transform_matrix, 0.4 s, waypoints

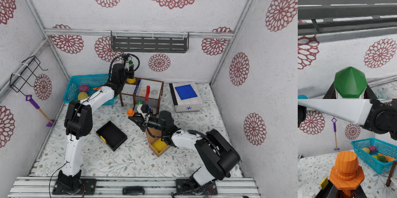R 281 25 226, 32 95 -1, 95 -32 -1, 18. L 633 55 273, 96 -26 -11, -26 -96 -1, 32. Camera -147 -51 881, 64 -1 -77, 0 -100 2
right matrix: 0.014 0.948 0.318 0.281 0.005 -0.318 0.948 0.025 1.000 -0.012 -0.009 0.226; gripper: 0.018
left matrix: 0.105 -0.262 0.959 0.633 -0.043 -0.965 -0.259 0.055 0.994 -0.014 -0.113 0.273; gripper: 0.032

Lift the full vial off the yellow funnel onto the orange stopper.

right gripper: 0.004
left matrix: 0.072 -0.420 0.905 0.561 -0.037 -0.908 -0.418 0.053 0.997 -0.003 -0.081 0.320; gripper: 0.018
